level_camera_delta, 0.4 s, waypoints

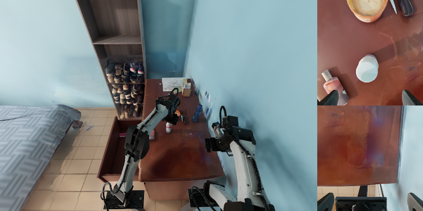R 306 639 298, 0 97 25, 100 0 2, 93. L 73 685 517, 14 95 30, 91 0 -42, 80. Camera 839, 0 72 70, 100 0 0

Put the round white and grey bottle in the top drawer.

R500500500500500500499 L506503513505499496499
